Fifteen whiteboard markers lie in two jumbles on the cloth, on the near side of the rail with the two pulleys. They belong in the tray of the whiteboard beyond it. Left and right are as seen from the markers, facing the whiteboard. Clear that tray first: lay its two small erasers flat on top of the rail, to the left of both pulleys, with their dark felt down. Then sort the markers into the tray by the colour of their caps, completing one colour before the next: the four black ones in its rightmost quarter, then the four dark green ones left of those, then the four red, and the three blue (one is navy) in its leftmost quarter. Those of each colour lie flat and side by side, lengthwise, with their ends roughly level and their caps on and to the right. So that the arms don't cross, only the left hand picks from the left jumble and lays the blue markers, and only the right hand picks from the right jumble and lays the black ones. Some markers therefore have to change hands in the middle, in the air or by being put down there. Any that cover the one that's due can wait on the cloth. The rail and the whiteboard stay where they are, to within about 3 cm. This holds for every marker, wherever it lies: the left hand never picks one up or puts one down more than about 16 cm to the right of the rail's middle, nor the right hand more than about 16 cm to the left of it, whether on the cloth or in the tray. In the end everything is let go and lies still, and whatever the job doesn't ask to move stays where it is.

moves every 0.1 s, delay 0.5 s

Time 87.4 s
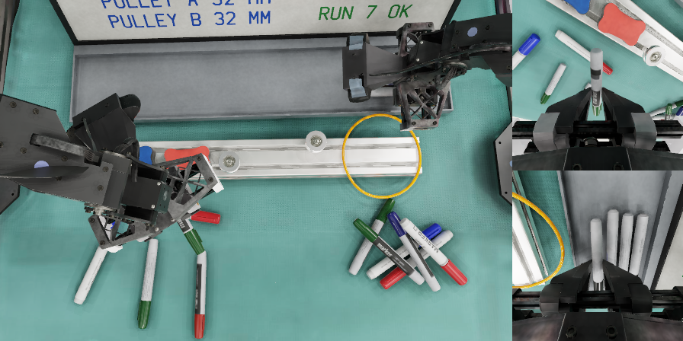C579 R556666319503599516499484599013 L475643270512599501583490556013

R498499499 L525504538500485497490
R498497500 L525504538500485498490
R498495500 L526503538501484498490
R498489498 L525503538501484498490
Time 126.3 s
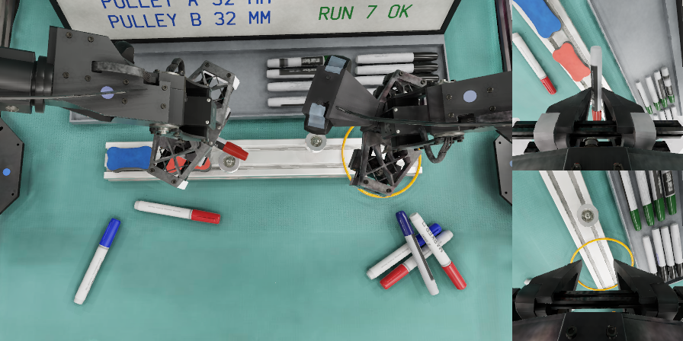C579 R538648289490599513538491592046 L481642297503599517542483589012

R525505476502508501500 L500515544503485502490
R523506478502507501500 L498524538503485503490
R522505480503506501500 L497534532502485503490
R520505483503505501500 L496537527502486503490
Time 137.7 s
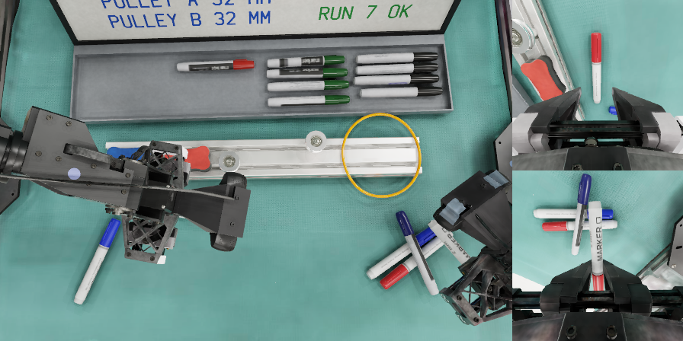C579 R572652249504600501581496559012 L465654268500600499483499402045

R476497519502495499490
R477499518502495499490
R473499520502493500490
R467499527502492500490
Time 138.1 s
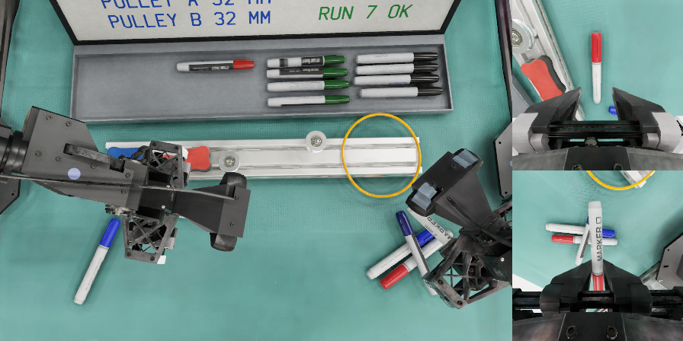C579 R563648257505600503574494568012 L465654268500600499483499402045

R476499519502495500490
R476499519502495500490
R472499521502493500490
R466499527502492501490
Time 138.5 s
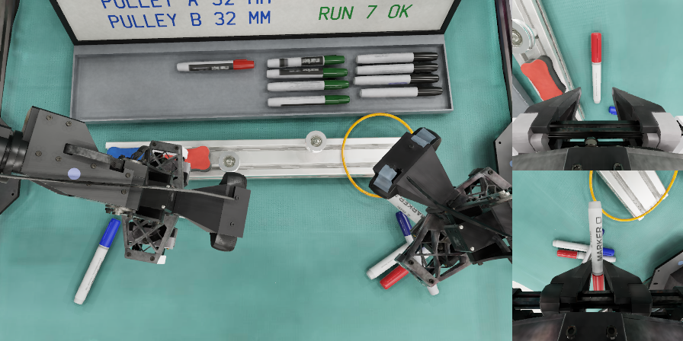C579 R555647264506600506567492574012 L465654268500600499483499402045

R476499521501495501490
R475499520501495501490
R471499522502493500490
R466499527502492500490
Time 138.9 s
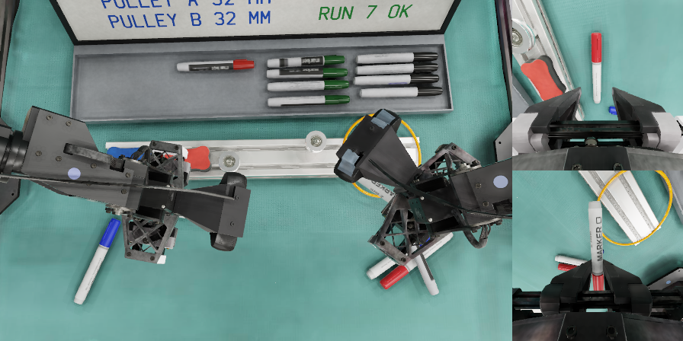C579 R545647272506599508560490580012 L465654268500600499483499402045

R476498520502495501490
R475498520502495501490
R471497522502492501490
R466498527502491501490
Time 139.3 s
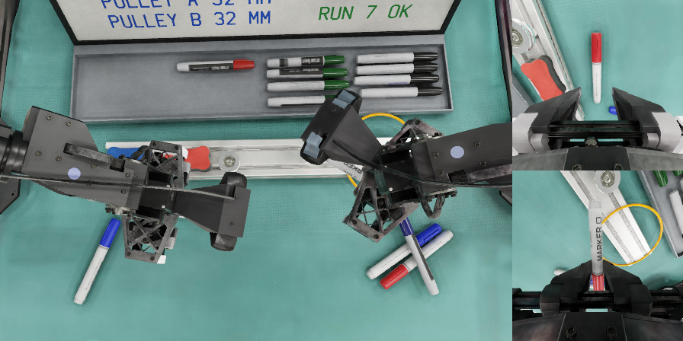C579 R536647280506599510553488584012 L465654268500600499483499402045

R476497521501495502490
R475497521502495502490
R471497523502493501490
R466497527502492501490
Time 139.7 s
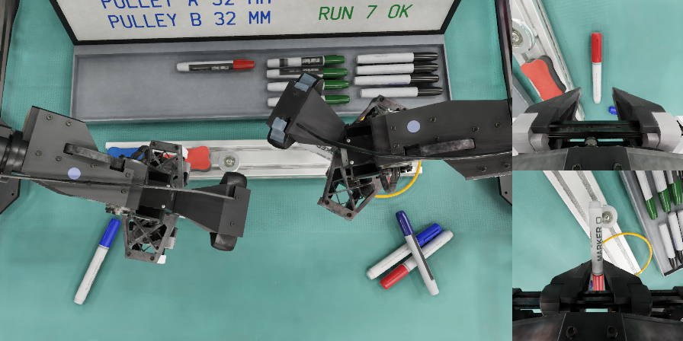C579 R527648287505599512545487588012 L465654268500600499483499402045

R476497521502495502490
R476496521502495502490
R471495523502493502490
R466496527502491502490
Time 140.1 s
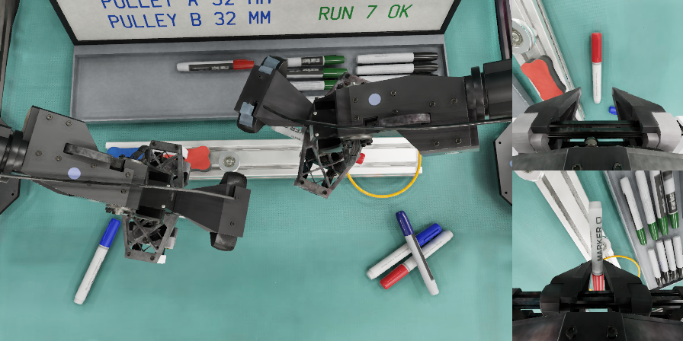C579 R518648294504599514537485592012 L465654268500600499483499402045

R476495521502495502490
R475495521502495502490
R471494523502493502490
R466494528502492503490
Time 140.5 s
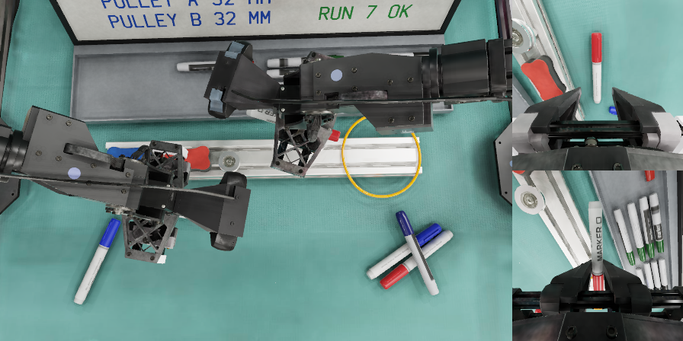C579 R511648300503599516530484594012 L465654268500600499483499401045

R476493522502495503490
R476496523502495503490
R471498524502493503490
R466500527503491503490
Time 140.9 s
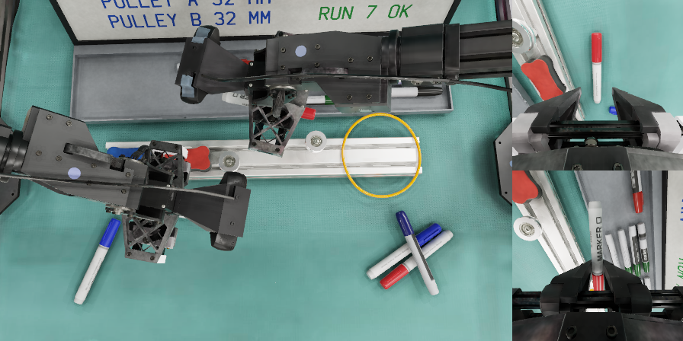C579 R502649307502598517522483596012 L465654268500600499483499401045

R476497521502495503490
R482506518502495502490
R483516517502493502490
R482523518502491502490
